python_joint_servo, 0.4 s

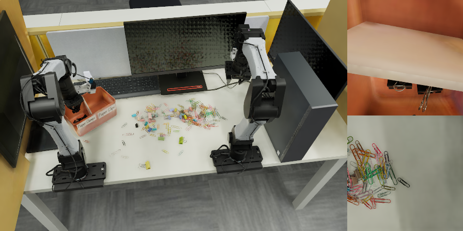R joints -6 72 76 -83 -2 3, 226 -326 215, 19 2 -98, -14 -99 -5, 45. L joints 5 87 63 -63 0 60, 263 330 99, 3 0 -100, -82 -57 -3, 12. Camera -559 16 977, 64 -8 -76, -12 -99 0
right.servo_j([-0.097, 1.260, 1.325, -1.447, -0.035, 0.045])
right.gripper.move(0.045)
left.servo_j([0.080, 1.526, 1.095, -1.108, 0.005, 1.040])
left.gripper.move(0.012)

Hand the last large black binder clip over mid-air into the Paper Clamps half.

right.servo_j([-0.134, 1.264, 1.318, -1.455, 0.027, 0.125])
left.servo_j([0.073, 1.598, 0.947, -0.909, 0.005, 1.014])
left.gripper.move(0.000)
